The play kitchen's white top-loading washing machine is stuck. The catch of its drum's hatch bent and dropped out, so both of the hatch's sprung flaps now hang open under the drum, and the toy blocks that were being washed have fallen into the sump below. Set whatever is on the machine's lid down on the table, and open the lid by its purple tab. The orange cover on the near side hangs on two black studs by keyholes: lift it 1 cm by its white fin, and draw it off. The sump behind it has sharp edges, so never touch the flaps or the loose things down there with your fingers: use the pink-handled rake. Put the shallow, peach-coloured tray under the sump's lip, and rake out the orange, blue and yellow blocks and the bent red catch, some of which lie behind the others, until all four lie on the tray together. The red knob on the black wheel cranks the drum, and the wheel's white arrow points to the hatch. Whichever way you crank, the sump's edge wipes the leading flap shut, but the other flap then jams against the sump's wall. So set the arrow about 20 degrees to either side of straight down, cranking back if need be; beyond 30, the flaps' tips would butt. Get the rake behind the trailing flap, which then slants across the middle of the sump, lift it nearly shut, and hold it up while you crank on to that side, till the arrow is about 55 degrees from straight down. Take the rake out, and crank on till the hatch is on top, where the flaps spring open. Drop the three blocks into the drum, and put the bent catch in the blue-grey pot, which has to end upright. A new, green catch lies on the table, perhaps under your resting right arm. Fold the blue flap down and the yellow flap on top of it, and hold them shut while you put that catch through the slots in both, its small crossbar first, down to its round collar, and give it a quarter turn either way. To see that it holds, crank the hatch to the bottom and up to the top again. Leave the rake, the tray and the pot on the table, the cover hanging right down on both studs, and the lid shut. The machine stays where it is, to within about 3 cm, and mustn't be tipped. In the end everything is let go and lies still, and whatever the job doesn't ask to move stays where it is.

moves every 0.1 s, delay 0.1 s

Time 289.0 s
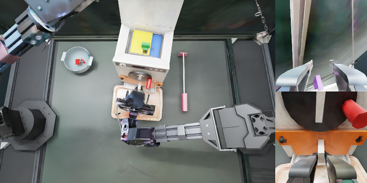C577 R501665295519543588402499521011 L514575351552539576414527544035

R503500506 L496491499
R503500507 L497491499
R503500508 L497491499
R504500509 L497491499
R504500510 L497491499
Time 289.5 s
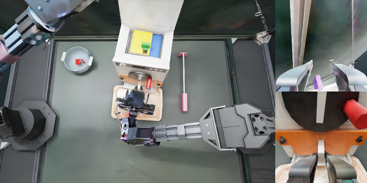C577 R501665295518543588402499521011 L514575351552539576414527544035

R505500511 L496491499
R505500511 L496491499
R505499511 L496492499
R505499511 L496492499
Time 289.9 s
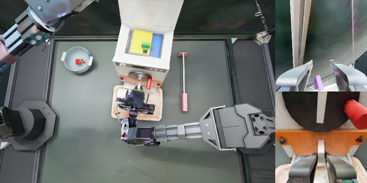C577 R501665295518543589402499520011 L514574351551539577414525545035

R505499511 L496492499
R505499511 L497493499
R505500510 L497493499
R505499511 L497493499
R506500511 L497492498
R505500511 L498493498
R505499511 L497493499
R505499510 L497492498
R505499511 L497493498
R505499510 L496492498
R505499511 L498493498
R505499511 L497493499
R505499511 L497494498
R505500510 L498493498
R505499509 L498493498
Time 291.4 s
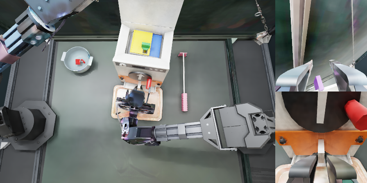C577 R501665295518543588402499520011 L514575351551539577414525545035

R504499508 L497493498
R503499508 L498493498
R504499508 L497493498
R504499507 L498493498
R504499508 L498493498
R504499507 L498493498
R504499507 L497494498
R504499507 L497493498
R504499508 L497493498
R504501507 L497493498
R503503506499502500490 L497493498
R503505504 L497492498
R503508503498502500490 L497493498
R503510502497502500490 L497493498
R503511501497501499490 L498493498
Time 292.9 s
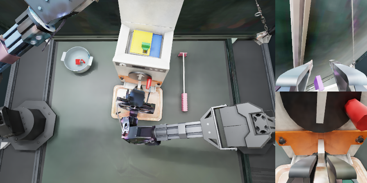C577 R501666295517545588402499520011 L514575351551539577414525545035

R502510500 L497493498
R502511500497501499490 L498493498
R502509500 L497492498
R502508500 L497493498
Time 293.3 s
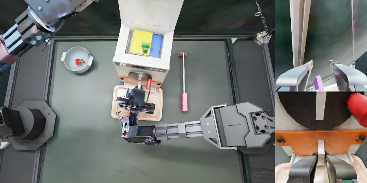C577 R501667295517547587402499520011 L514575351551539577414525545035

R503508500 L498493498
R502508499 L497493498
R502507499 L498493498
R502507499 L497492498
R502508499 L498493498
R502507499 L498493498
R502507500 L497492498
R502508500 L497492498
R502507499 L497492498
R502507500 L498493498
R502507500 L497493498
R502507500 L497492497
R502506500 L498492498
R502506500 L497493498
R502506500 L498493498
R502506500500501499522 L497494497501500500500
R502507500500501499522 L497495497500500501500
R500503495500500499516 L495499496499500502500
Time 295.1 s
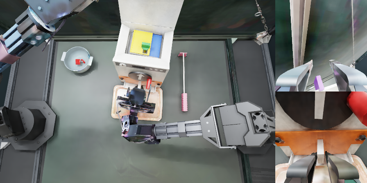C577 R502669298520547586403500523029 L513575351551539577414525545035

R495497484 L495500494498500501500
R493491473 L495503493497500502500
R489486465501497500500 L494505492496500503500
R489482455501496501500 L494506491496500503500
